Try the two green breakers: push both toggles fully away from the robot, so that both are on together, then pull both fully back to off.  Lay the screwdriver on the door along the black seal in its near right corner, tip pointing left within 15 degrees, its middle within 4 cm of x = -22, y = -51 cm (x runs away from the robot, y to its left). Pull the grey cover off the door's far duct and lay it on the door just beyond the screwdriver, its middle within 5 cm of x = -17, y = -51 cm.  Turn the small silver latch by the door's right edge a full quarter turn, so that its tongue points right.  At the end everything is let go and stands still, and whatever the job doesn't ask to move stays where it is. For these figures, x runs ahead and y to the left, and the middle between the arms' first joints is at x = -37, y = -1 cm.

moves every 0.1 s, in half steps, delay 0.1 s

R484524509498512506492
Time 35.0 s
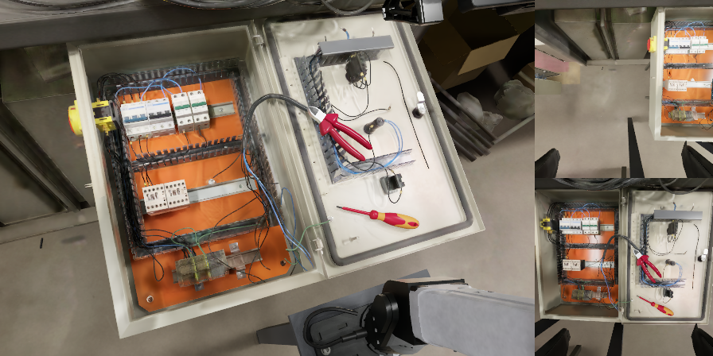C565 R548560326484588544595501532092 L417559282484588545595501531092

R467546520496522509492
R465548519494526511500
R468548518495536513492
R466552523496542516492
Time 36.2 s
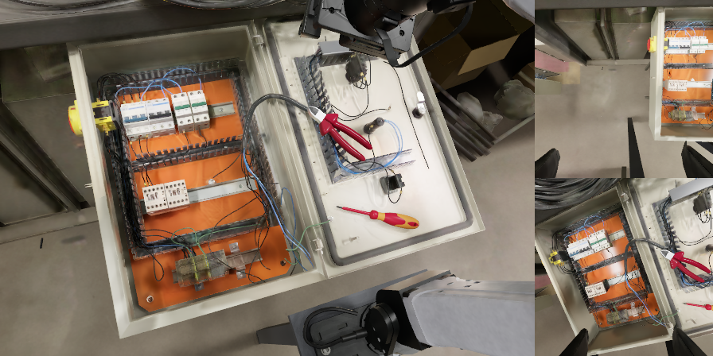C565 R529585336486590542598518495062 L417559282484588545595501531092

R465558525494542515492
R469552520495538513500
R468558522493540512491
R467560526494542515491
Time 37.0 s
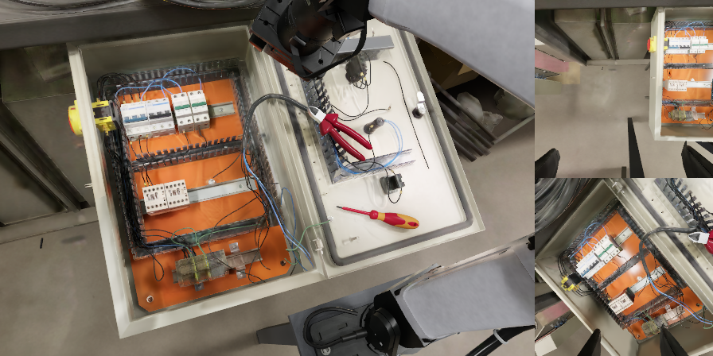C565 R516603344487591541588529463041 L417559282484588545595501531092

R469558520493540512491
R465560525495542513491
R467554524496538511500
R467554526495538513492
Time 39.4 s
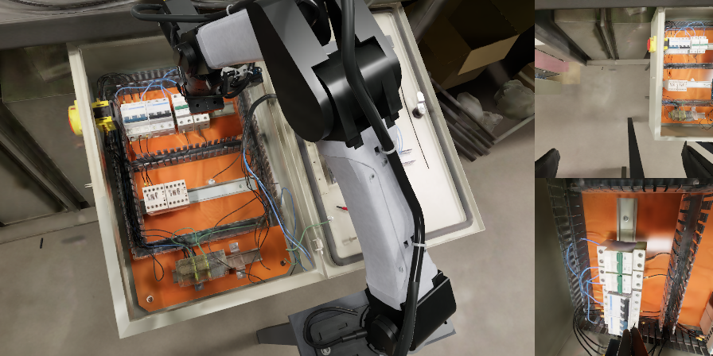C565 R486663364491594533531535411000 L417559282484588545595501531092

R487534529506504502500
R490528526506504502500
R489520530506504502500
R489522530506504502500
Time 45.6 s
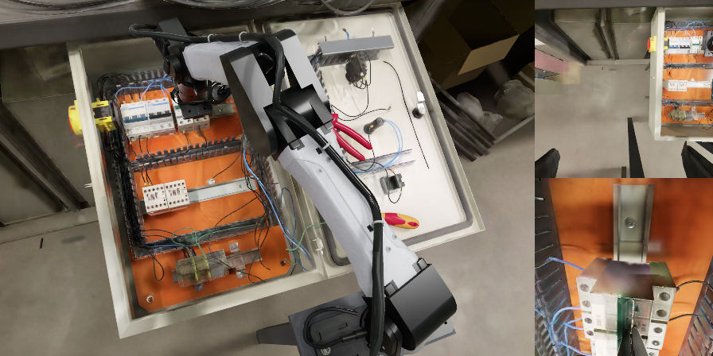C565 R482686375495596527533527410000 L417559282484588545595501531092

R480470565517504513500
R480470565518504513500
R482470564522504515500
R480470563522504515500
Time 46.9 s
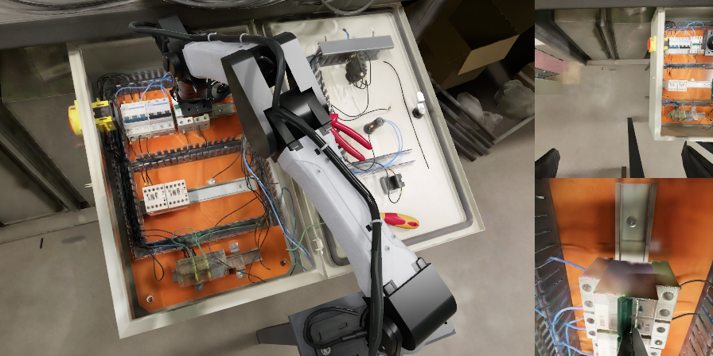C565 R481686375494596527533527409000 L417559282484588545595501531092

R501482496505502504500
R501482496
R504472491507502505500
R506460485512504509500
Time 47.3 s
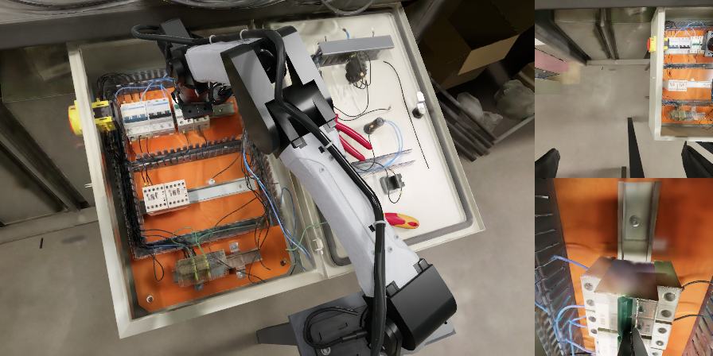C565 R481686375492595530532531411000 L417559282484588545595501531092

R508458484509504505500
R507454488
R499452502506504502500
R492450510507504505500
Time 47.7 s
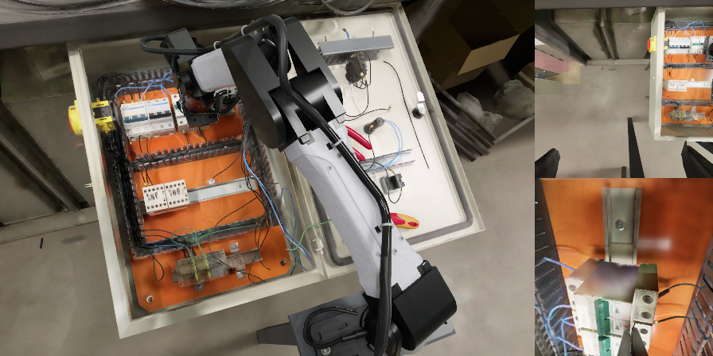C565 R484687371491594532531533411000 L417559282484588545595501531092

R491448514507504505500
R491450514507504505500
R491450512507504505500
R491452512505504504500
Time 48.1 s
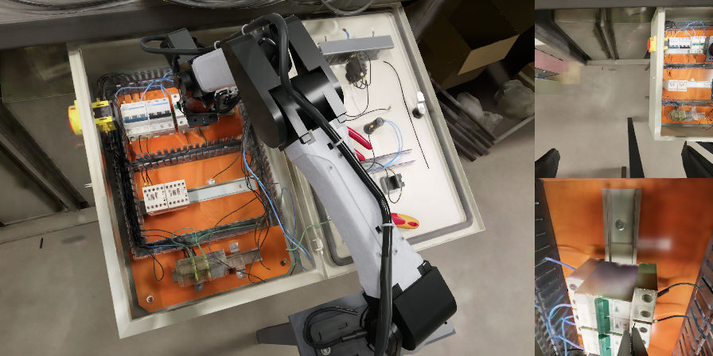C565 R484686371491594532531533411000 L417559282484588545595501531092

R489456513507502505500
R492470510
R498490499
R502506494
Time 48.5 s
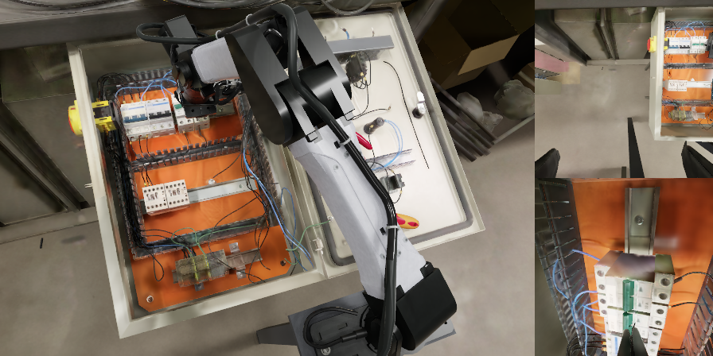C565 R483680374489593536529537412000 L417559282484588545595501531092

R503510493
R500506496
R499504497
R500504500
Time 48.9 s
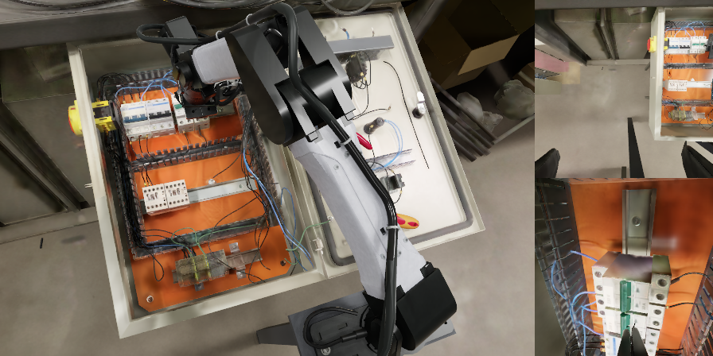C565 R483680373489593535529537412000 L417559282484588545595501531092

R500504500
R501504498
R501504498
R501504498
R501504498
R501504498
R501504498
R501504498
R501504498
R501504498
R501504498
R500512496499502497535
R498520493499502497535
R500528496499502497540
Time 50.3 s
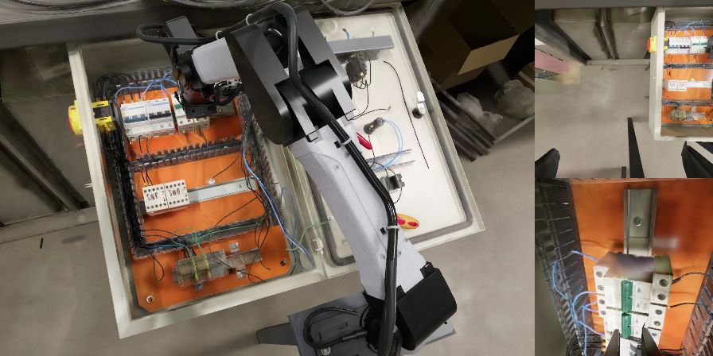C565 R483680373489593536529537412024 L417559282484588545595501531092

R497538497499502497526
R496548499498502499515
R496550500
R496546499
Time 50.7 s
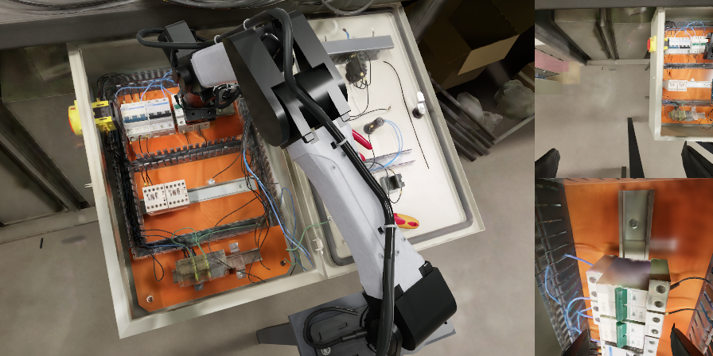C565 R483683373490593535529537412059 L417559282484588545595501531092

R497540497
R500536496
R501534492
R502532490
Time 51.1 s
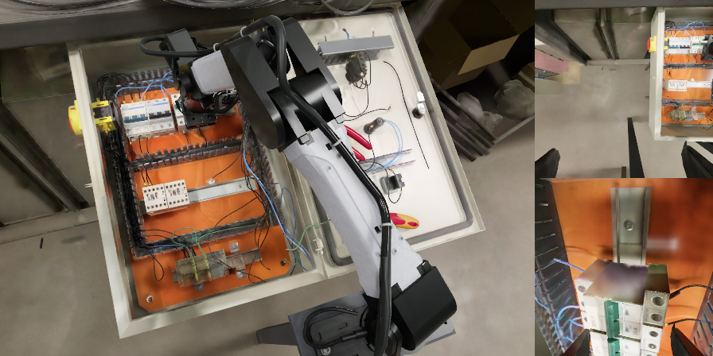C565 R483687373490593536529538412059 L417559282484588545595501531092

R504530491
R503528493494500498496
R501526498
R497520503496500499489
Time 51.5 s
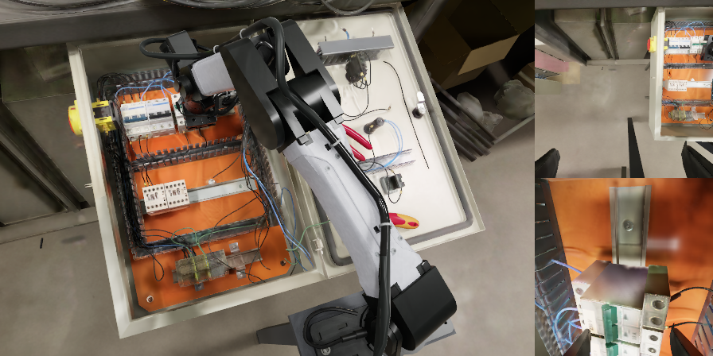C565 R483688373490593536529537412057 L417559282484588545595501531092

R496516505498500499491
R499518504498500499487
R499520502496500499491
R500522500496500499489
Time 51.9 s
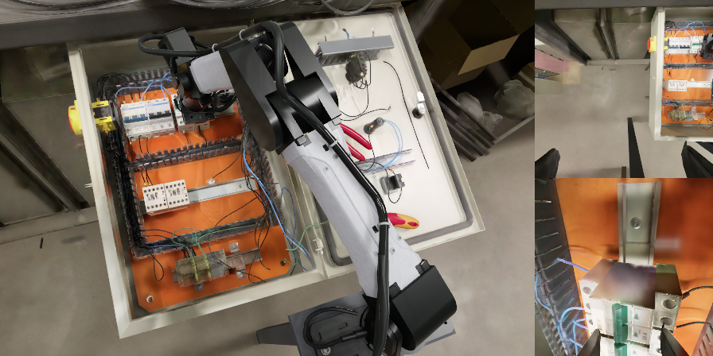C565 R482688375490592537529538412042 L417559282484588545595501531092

R501522498496500499492
R502522494496500499481
R501522496498500499483
R500524500500498500489
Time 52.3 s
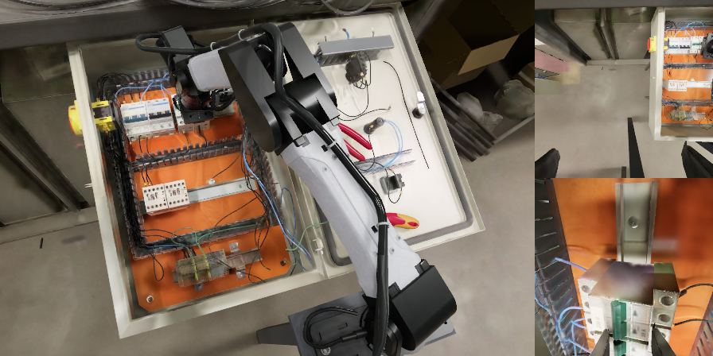C565 R482687375491593535529536411029 L417559282484588545595501531092

R500524500500498500489
R500524500500498500489
R500524500
R500524500
R500524500
R500524500
R500524500
R500524500
R500524500
R500524500
R499512497507498503490
R498500495515498506490
R497496490519498507490
R496490488518498504490
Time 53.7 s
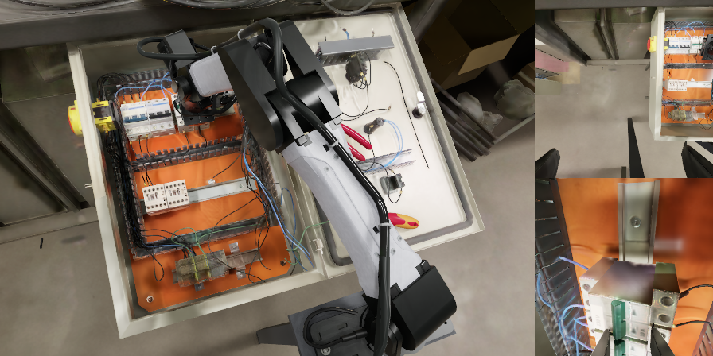C565 R482687374489591540528542413028 L417559282484588545595501531092

R495486490510498502490
R493480489502498501492
R493476491498498499495
R495472492496500499495
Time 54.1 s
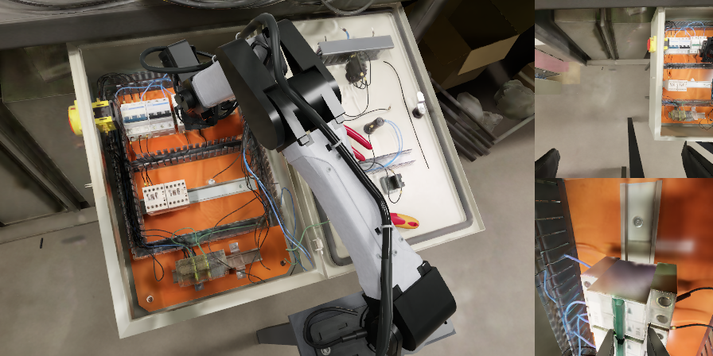C565 R482687374487588545527547416023 L417559282484588545595501531092

R497468492491498496508
R498464495486498497508
R500448494484500498505
R493430506489500502500
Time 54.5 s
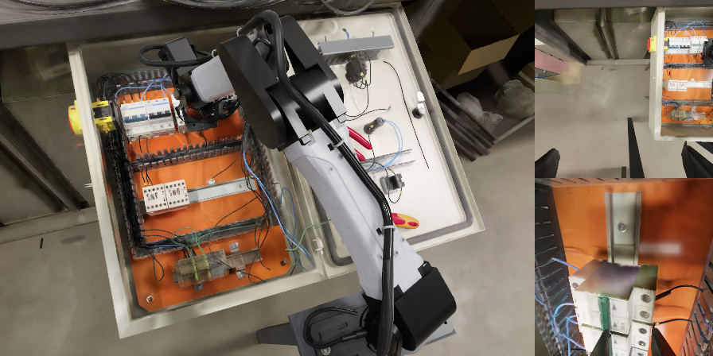C565 R485687370493592538530538412030 L417559282484588545595501531092

R483428517497500507500
R475430533506500513500
R477446532508500512500
R482460525505500510500
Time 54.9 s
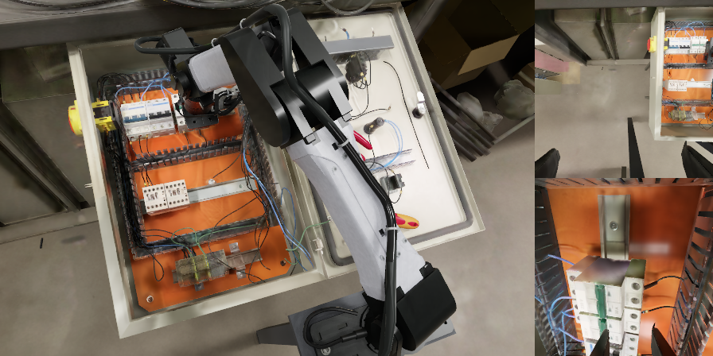C565 R485683368494594533531533411030 L417559282484588545595501531092

R485464522505500508500
R485464522505500508500
R488468521503500508500
R491474518504500506500
